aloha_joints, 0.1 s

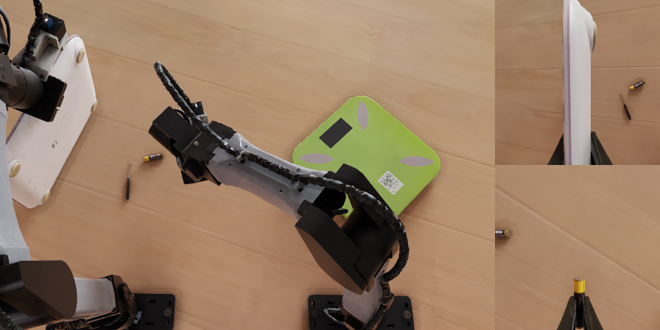R joints 51 110 80 -45 12 36, 289 71 68, 33 7 -94, 23 -97 1, 9. L joints 16 87 95 -72 1 37, 335 323 263, 43 10 -89, -30 -92 -25, 21. Camera -13 -12 849, 36 0 -93, 1 -100 0
[0.285, 1.521, 1.666, -1.256, 0.025, 0.645, 0.22, 0.897, 1.917, 1.395, -0.780, 0.217, 0.625, 0.10]

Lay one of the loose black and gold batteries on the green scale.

[0.285, 1.521, 1.666, -1.256, 0.025, 0.645, 0.00, 0.812, 1.808, 1.357, -0.702, 0.183, 0.524, 0.00]
